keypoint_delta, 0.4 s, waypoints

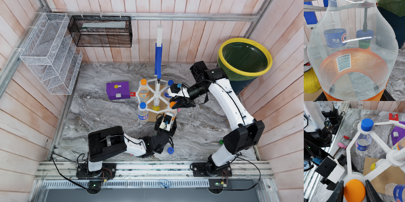R 104 674 378, -75 64 -18, -21 4 98, 29. L 98 807 373, 37 9 93, 93 2 -37, 56. Camera 947, 1 86 50, 100 -1 0

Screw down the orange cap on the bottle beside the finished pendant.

R500494498497500510500497498 L500500501463500515538502484
